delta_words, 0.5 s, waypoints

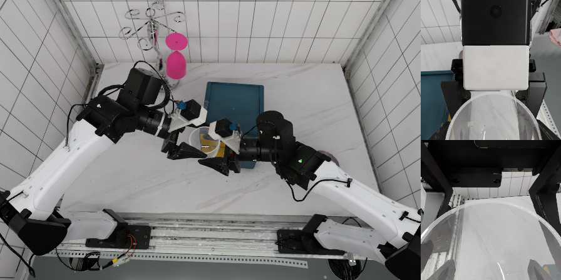R -24 585 298, -95 28 16, 17 0 99, 70. L -27 542 299, 88 46 -14, -16 -1 -99, 75. Camera 870, -2 87 49, 100 2 0

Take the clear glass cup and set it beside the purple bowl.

R right 1 near 1 tipaway 0 close 6 L near 1 tipaway 0 open 19
